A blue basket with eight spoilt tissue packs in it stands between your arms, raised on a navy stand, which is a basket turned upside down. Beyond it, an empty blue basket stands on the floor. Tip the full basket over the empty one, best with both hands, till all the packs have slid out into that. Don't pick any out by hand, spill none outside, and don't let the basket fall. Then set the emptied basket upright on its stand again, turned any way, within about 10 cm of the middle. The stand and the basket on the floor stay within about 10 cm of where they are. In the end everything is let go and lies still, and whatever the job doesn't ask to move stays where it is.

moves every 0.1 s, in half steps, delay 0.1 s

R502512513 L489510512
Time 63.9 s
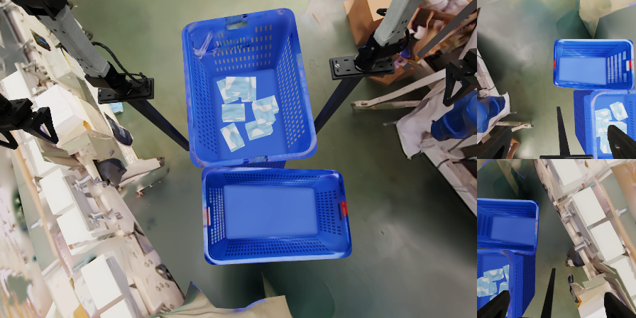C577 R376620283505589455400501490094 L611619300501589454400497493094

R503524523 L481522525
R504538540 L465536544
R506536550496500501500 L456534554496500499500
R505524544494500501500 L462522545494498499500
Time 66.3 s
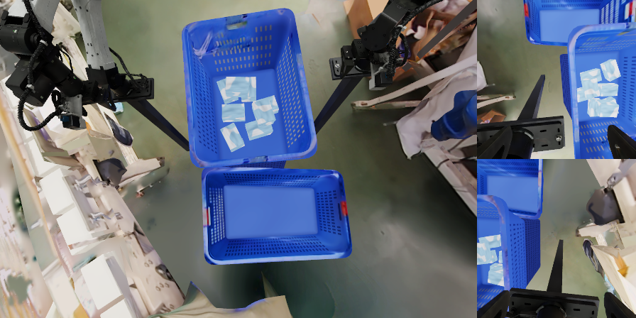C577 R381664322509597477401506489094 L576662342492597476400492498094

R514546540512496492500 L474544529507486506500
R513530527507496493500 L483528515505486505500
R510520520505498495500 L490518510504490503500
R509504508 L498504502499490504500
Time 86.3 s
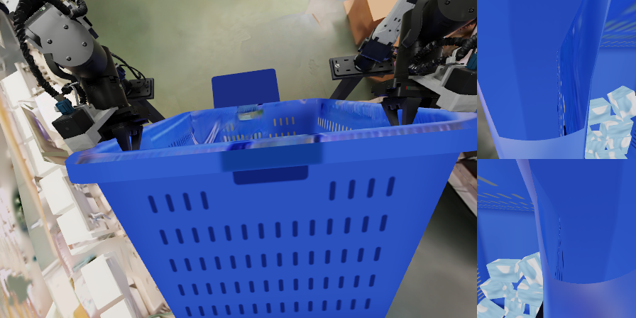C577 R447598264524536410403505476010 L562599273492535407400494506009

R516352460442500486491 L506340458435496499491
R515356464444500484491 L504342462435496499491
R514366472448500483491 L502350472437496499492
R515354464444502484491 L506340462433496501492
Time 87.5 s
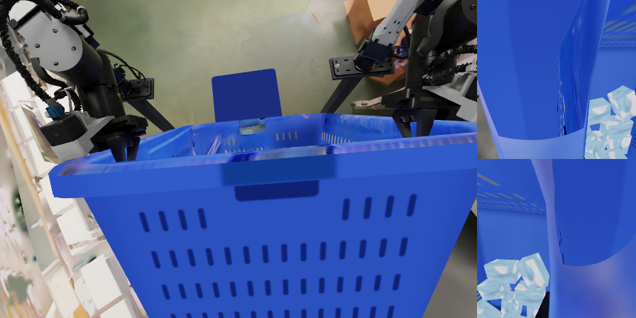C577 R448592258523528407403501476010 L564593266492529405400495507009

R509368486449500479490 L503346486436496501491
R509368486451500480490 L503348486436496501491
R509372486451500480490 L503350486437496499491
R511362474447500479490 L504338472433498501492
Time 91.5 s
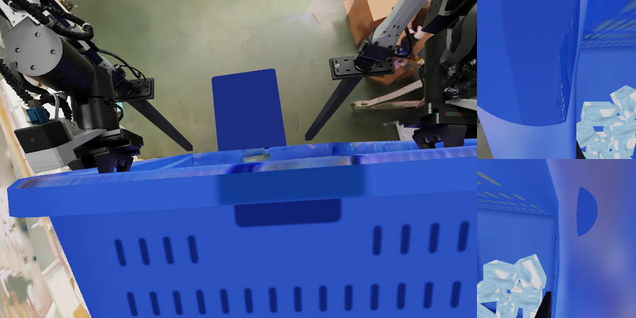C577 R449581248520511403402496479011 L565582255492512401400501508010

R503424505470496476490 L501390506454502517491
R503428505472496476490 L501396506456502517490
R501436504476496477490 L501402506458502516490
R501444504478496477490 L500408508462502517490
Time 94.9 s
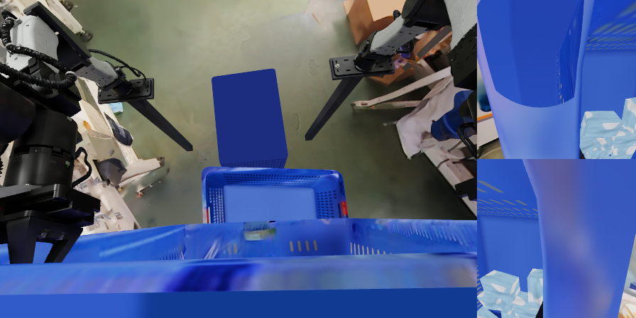C577 R448554224522477405403496478010 L564555229489479403401503510010

R487384532445496481491 L524352554429500510491
R486384538449496481491 L523352558431500508491
R486386538449496481491 L523356558433500509491
R487388536449496481491 L523358556433498509491
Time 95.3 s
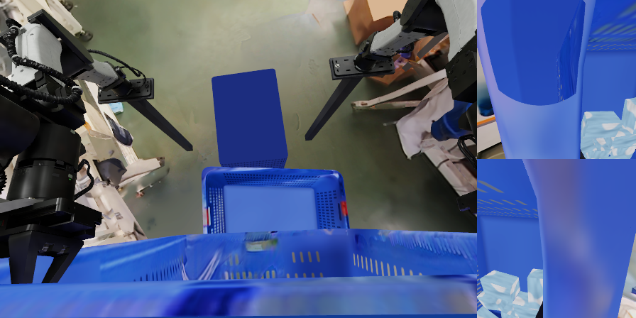C577 R449554223523474406403496478010 L564554227489476403401504510010

R487392536451496482491 L517364557435500509491
R484394527441496480491 L516368544427502508491
R483396521433496480491 L514374531421504506491
R485398522423494478491 L512376531411504506491
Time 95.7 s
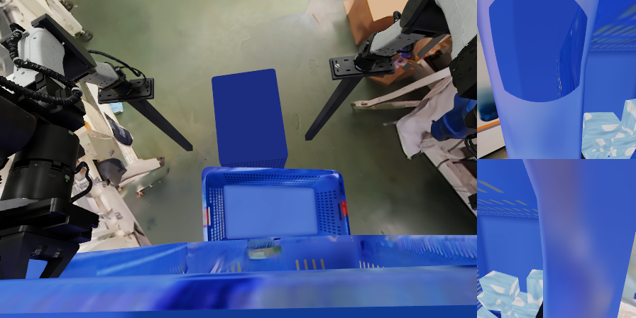C577 R449552222523469408403496477010 L565551227489472405401505510009

R485396532417492479491 L512376541405504505491
R490402547416492481491 L514384560407506507491
R495408562418490481491 L515392577409506508491
R501426576426490483491 L516414593415506507491
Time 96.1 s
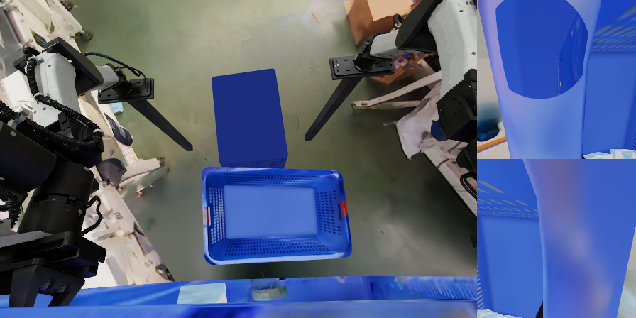C577 R450552215522455414403494478010 L565550220488457411401507510009

R509448584433490486491 L519442598423506509492
R516478593444490486491 L518470610433506507492
R522498604454488486491 L519480626444504505492
R522498623462490486491 L516476644450504504492
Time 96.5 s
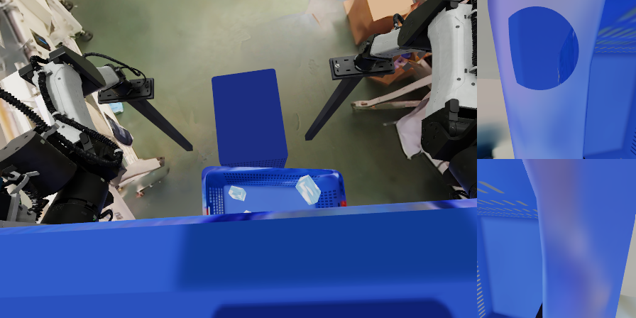C577 R452553217523439424403490479010 L567552223488440421401508509009

R512466623464492488491 L513448635452506506492
R501434615463492490491 L505422624452506506492
R494416607463492490491 L499408614451506508492
R502436621465494493491 L500428631451506508492
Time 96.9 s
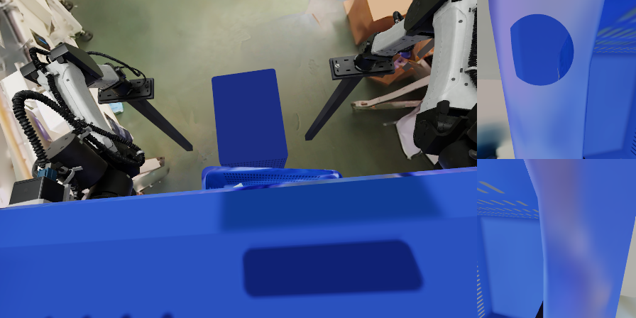C577 R454559221522436426403491479010 L570557228488438423401510508009

R506468620471494494491 L502460631458506508492
R513508607481494494491 L504498619468506508492
R517540579491494496491 L504528593476504507492
R517562555498496498491 L500550569484504507492
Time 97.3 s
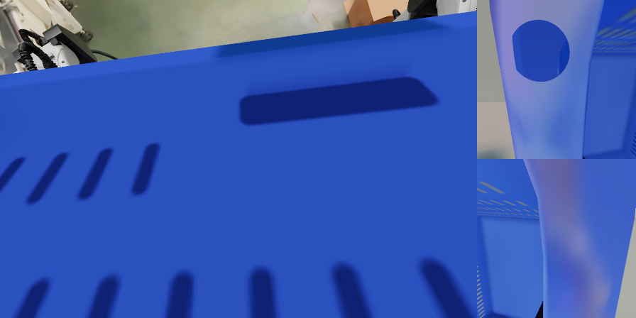C577 R454550238521423439402488481010 L570548244486425436401512506009

R515562528506496499491 L499554543492504509492
R516564522510496500491 L499556536496504507492
R516560522510498500491 L497550536496504507492
R515556526510498500491 L497548542494502507492
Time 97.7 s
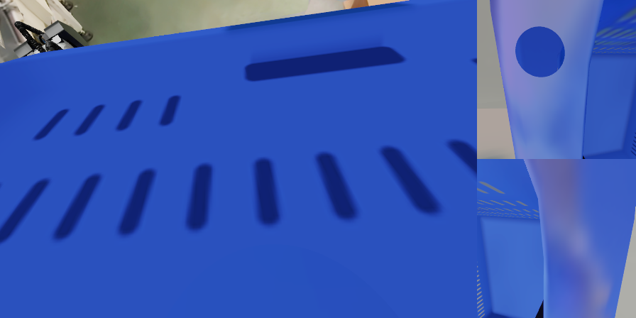C577 R455554244520420443402488482010 L571552250486421440401513506009

R515548526510498502491 L496540540494502507492
R514544523510500502491 L494536540494502507492
R514544523510500502491 L494534538494502507492
R514546521510500502491 L494534538495502505492
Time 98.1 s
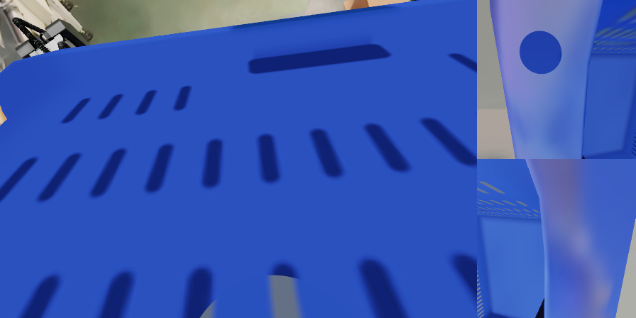C577 R455556247520419444402487483010 L571555253486420441401513506009

R515550517512500500491 L495536536497500505492
R515550515512500502491 L495540536497500505492
R514548511514500503491 L494540529499500506492
R515546507514500503491 L493538523499500506492
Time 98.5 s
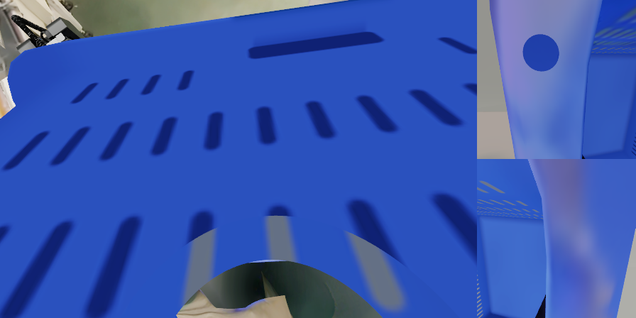C577 R455557250519418446402487484010 L571555256486419443401513505009

R514542503514500503491 L494534521499502506492
R516540503514500503491 L494534521499502506492
R514540503514498503491 L494534519499502506492
R514540503514498503491 L494534519499500506492
R514540503514498503491 L494534519499500506492
R514540503514498503491 L494534519499502506492
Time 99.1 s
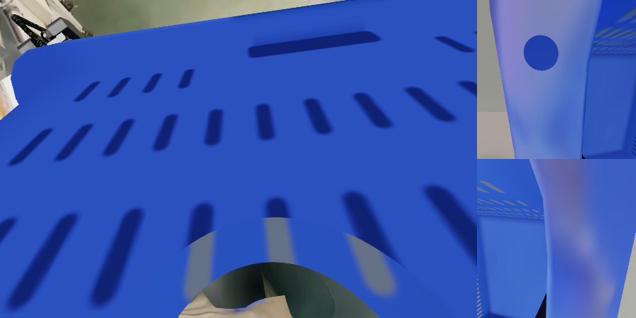C577 R455558251519418446402487485010 L571556256486419443401513505009

R515538499514498503491 L496530518499500506492
R516536499514498503491 L496528518497500505492
R516534499514498503491 L496528518497500505492
R515534499514498503491 L496528518497500505492
R518538502515498505491 L497524524498502510492
R521542506517496508491 L500522531500502512492
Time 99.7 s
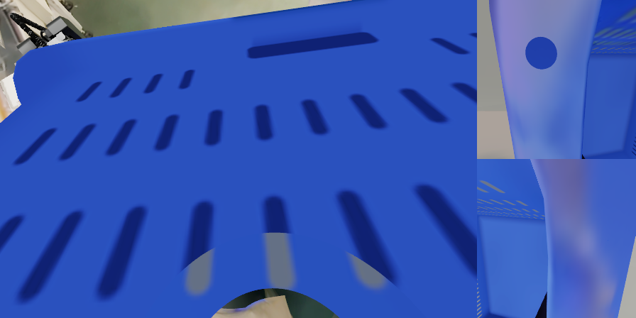C577 R455559251519418446402487485010 L571557256486419442401513505009

R522550511523496509491 L502522539503502515492
R524556513528496512491 L503522544507502518492
R526568513536496513491 L505528546512502519492
R527580508542496517491 L507534544518502520492
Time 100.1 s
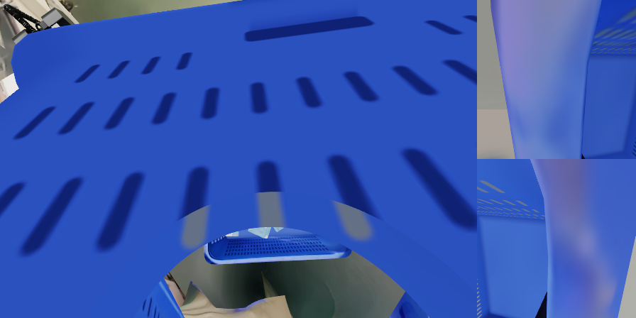C577 R454558256519419444402487485010 L570557261487420441401512506009

R527596497550496516491 L507548534529500520492
R528612485558498518491 L508562522537498520492
R528628475564498517491 L507578507543498519492
R526640471567500520491 L508590500547496518492
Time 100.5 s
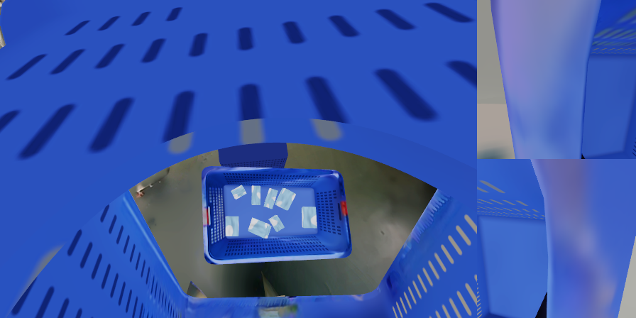C577 R452558264520424439402487484010 L568557269488424436401510506009

R525648466569502520491 L507600493549494518492
R529640459560502518491 L511588488540494516492
R528640463559504520491 L511590488540492516492
R525644468559506520491 L510594492542492515492
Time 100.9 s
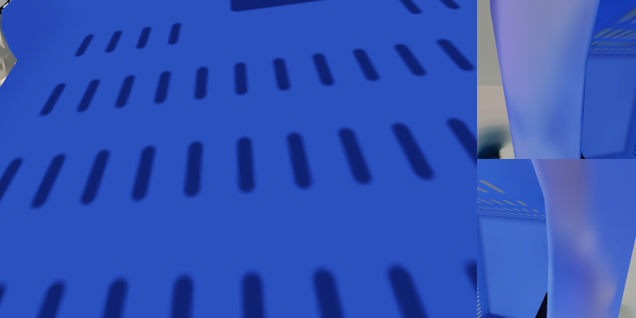C577 R451563266521435427402488482010 L567563272490435425401508507009

R519652479563506521491 L506604501548492514492
R522642474557506522491 L509594496540492514492
R520650473559508522491 L508602491542490513492
R521642466551508523491 L510594482534490513492
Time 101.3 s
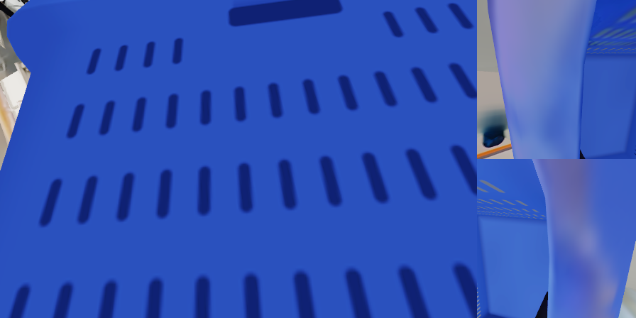C577 R450567269522445420403490480010 L566568275491445417400506507009

R516654473554510523491 L509606487540490512492
R519646469551510523491 L509598484534490511491
R519640467544510523491 L512590480531490510491
R516650471550512525491 L509602484537488510491
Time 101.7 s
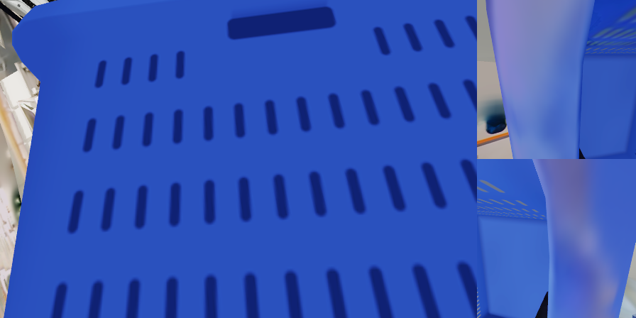C577 R450570270523452415403490479010 L565572277492453412400505507009

R514646470546512524491 L509596484533488509491
R516640471542512523491 L512594482529488510491
R511654474548514526491 L509608484537488510491
R512650470546514526491 L510604482533488509491
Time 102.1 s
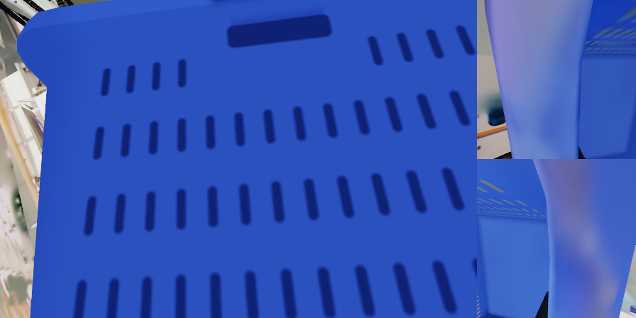C577 R449573271523457413403491479010 L565574278493457410400504506009

R512646470544514525491 L512600480531488508491
R507658475550516526491 L511616484539486508491
R508654473548516526491 L510608482535486507491
R508648473543514527491 L512604482533486507491
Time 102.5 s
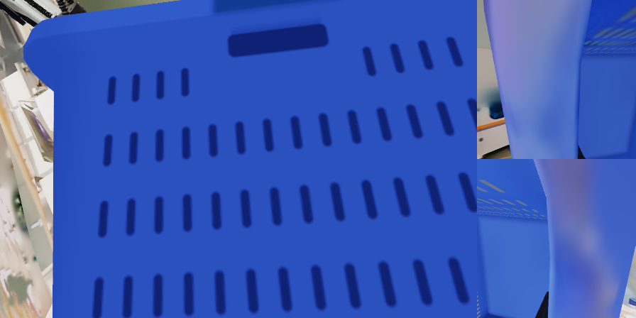C577 R449575272523463410403492478010 L565577280493463408400503506009

R508642469540516526490 L513596476529488508491
R505656476545516528490 L512614482536486505491
R505654476545516528491 L511610484536486505491
R503652474543516527490 L512608482533486507491
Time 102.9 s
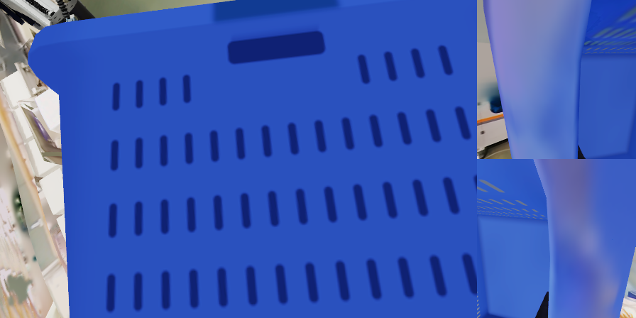C577 R449577273523467408403492478010 L564579281493467406400502506010

R506644471539516528490 L513600476529486506491
R498660479545518530491 L511618484536484505491
R498656479543518529490 L511614486536484505491
R500652478541518529491 L513612484534484505491
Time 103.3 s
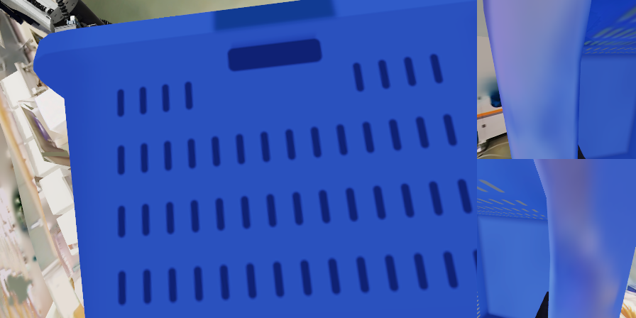C577 R448579274524471407403493477010 L564581281494471405400502506010

R501646474539518528490 L515604478530484504491
R496660481545520532490 L513620486538482504491
R496656481545520532491 L513618486536482503491
R496654481543520531490 L513614484534482503491
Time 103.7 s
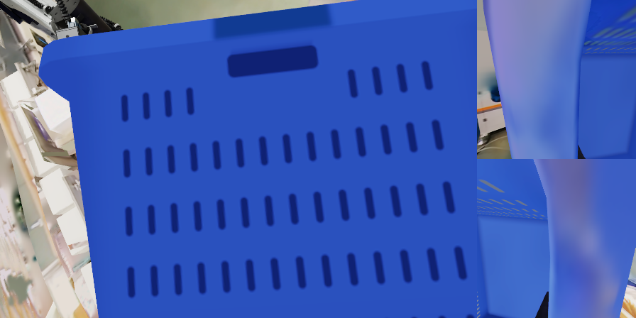C577 R448582275524476406403494477010 L564584283494476403400501506010

R497650475539520530490 L517608479530482502491
R497644475535520530490 L517602477526482501491
R491662484543522531490 L515622489536480501491
R491660484542522533490 L515620489536482501491
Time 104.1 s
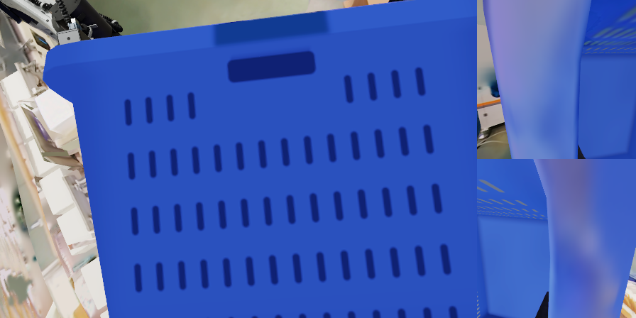C577 R448584275524479405403494477010 L563586283494479402400500506010

R491658484540522533490 L515620487535482501491
R492652478538522532490 L517614479531480500491
R493646476534522532490 L517608479529480500491
R493642476532522531490 L517602479527482499491
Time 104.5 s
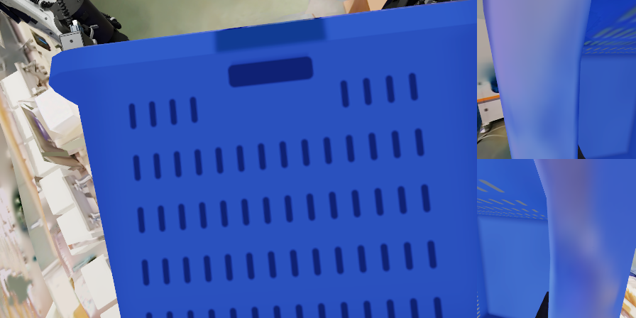C577 R448586276524483404403495476010 L563588285494483402400500506010

R484660487542524533490 L515624489537480499491
R484660487542524533490 L515624489537480499491
R487658485540524535490 L515622489535480499491
R488652481536524534490 L518614483531480498491
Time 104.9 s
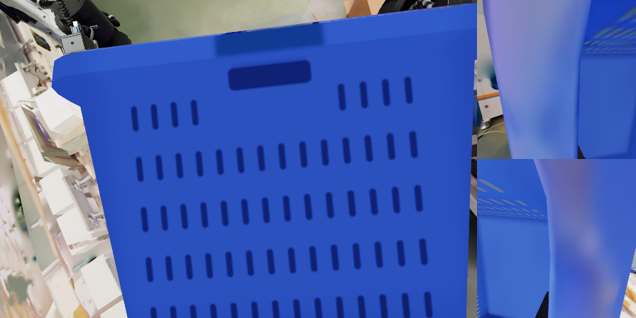C577 R447587277524486404403495476010 L563590285494486401400499506010

R488644479534524533490 L518606483529480498491
R488642479532522533490 L518604483527480497491
R482660490540524535490 L516624493537480497491
R482656490540524535490 L516622493535480497491
